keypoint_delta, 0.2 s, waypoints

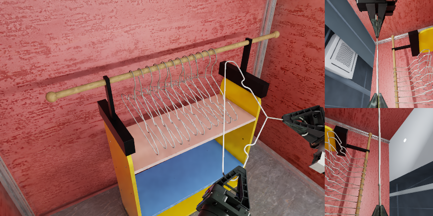R 260 326 409, -98 -18 10, 13 -92 -38, 2. L 130 356 293, 56 -23 79, -14 92 37, 2. Camera 952, -2 57 82, 100 3 0

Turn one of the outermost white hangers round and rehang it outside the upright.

R505494498495531517507460487 L500498497502491497501500500
